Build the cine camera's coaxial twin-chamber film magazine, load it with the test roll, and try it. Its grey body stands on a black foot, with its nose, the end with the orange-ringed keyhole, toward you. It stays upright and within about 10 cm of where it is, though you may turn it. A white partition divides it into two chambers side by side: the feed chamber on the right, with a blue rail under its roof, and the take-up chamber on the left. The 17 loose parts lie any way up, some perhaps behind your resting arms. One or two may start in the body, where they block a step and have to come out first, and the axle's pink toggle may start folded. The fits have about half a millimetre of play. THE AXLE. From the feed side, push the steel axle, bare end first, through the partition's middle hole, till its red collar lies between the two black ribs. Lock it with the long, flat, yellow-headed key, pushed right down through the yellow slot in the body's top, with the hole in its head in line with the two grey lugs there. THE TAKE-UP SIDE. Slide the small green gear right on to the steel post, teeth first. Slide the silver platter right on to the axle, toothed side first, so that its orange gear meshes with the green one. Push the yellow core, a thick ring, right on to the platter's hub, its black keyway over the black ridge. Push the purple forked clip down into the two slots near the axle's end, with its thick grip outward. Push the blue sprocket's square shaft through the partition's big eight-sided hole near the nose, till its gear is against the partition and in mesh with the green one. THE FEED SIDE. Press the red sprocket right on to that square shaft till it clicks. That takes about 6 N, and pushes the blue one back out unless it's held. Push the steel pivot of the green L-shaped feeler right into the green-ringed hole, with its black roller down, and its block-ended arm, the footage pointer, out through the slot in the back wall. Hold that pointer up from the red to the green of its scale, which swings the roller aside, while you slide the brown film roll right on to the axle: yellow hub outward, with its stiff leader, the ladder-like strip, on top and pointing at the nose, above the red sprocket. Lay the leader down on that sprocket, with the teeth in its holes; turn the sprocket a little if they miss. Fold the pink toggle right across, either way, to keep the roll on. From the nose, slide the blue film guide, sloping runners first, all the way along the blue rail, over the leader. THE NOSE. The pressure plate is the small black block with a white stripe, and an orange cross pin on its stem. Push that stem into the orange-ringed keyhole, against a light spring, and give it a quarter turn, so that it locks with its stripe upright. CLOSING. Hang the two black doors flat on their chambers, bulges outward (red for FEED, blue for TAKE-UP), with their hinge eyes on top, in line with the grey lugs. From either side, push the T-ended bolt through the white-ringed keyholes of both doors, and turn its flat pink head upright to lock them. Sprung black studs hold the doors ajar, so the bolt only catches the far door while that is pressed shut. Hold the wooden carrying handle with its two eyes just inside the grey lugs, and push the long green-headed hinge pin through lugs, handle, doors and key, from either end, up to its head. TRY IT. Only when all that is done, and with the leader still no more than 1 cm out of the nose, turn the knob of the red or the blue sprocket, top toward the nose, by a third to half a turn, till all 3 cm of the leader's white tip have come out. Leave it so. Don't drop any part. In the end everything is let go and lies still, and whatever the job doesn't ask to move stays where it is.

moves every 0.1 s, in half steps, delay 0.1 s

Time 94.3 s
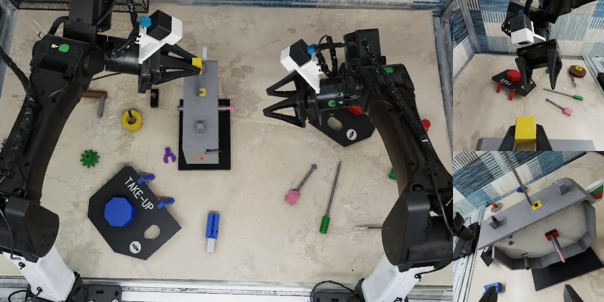C572 R519696333407536502518541590057 L486672339595530501503496400014

L499480496510502494490
L499486496505502497490
L501494498
hold
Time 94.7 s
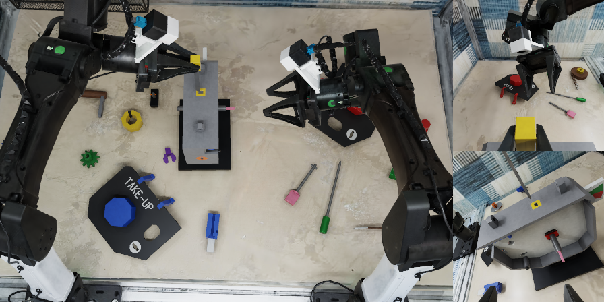C572 R519696333407536502518541590057 L486669338596528502502500400014

hold
hold
R491502487509504488500
R482504474516506477500
R479500463523512469500
